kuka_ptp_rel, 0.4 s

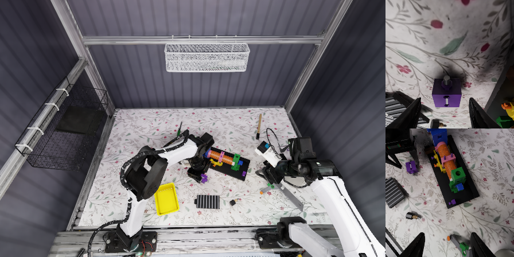R joints 1 54 52 -59 -23 -36, 221 -228 187, 43 41 -80, 69 -72 0, 60. L joints -42 117 86 -57 15 -101, 263 10 36, -14 -20 -97, 85 -52 -2, 61. Camera -123 62 872, 63 -1 -78, -2 -100 0

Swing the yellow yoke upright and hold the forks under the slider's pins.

R: GRIP(60.4)
L: PTP_REL {A1 -1.41, A2 -8.58, A3 -7.03, A4 5.83, A5 -2.71, A6 12.41}
L: GRIP(62.1)
